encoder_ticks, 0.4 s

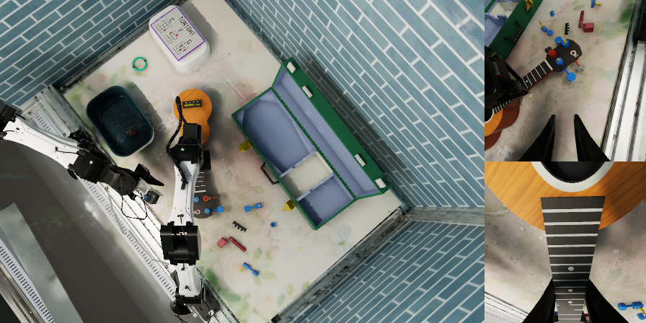R joints 50 129 107 -68 1 -7, 281 26 54, 0 0 -100, 84 -55 0, 36. L joints -68 62 34 -21 -8 9, 134 37 114, 38 -55 -75, -91 -35 -20, 27. Camera 307 -181 1269, 8 10 -99, 77 -64 0
2615,3510,3269,1272,2055,1964,36,1277,2753,2438,1809,1959,2145,27

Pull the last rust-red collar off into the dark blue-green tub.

2615,3510,3269,1272,2055,1964,0,1236,2997,2593,1938,1820,1941,27
